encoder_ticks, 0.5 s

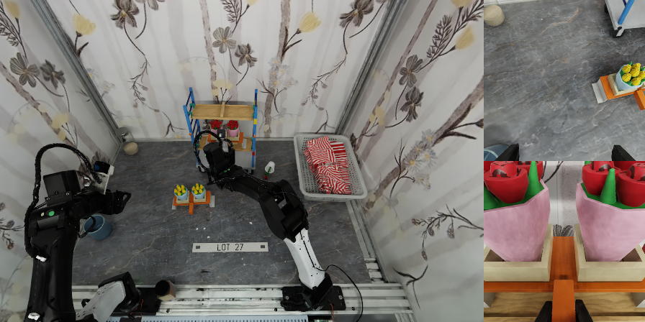R joints 40 127 98 7 41 15, 537 3 185, 96 -6 -29, -6 -100 0, 14. L joints 21 55 63 -57 22 21, 262 337 251, 69 -14 -71, -18 -98 1, 70. Camera -123 -67 891, 63 0 -77, -1 -100 0
2499,3492,3166,2125,2516,2214,14,2282,2678,2763,1405,2300,2283,70

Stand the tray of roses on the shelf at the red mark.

2504,3483,3155,2121,2525,2214,33,2282,2678,2763,1405,2300,2283,70
